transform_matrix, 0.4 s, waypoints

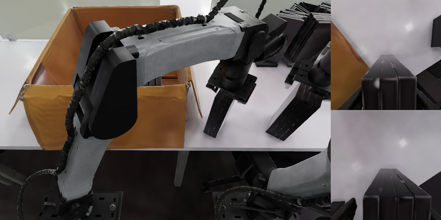R 279 -390 163, 31 -22 -93, -57 -83 0, 83. L 271 -171 156, 29 -19 -94, -56 -83 0, 68. Camera -91 9 555, 61 0 -79, 0 -100 0
right matrix: 0.765 -0.565 0.310 0.279 -0.522 -0.825 -0.216 -0.390 0.378 0.004 -0.926 0.163; gripper: 0.083
left matrix: 0.777 -0.557 0.293 0.271 -0.522 -0.831 -0.194 -0.171 0.351 -0.002 -0.936 0.156; gripper: 0.068

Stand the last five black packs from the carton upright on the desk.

right matrix: 0.763 -0.568 0.309 0.277 -0.521 -0.823 -0.225 -0.394 0.382 0.011 -0.924 0.165; gripper: 0.093
left matrix: 0.778 -0.556 0.292 0.271 -0.522 -0.831 -0.193 -0.171 0.350 -0.002 -0.937 0.167
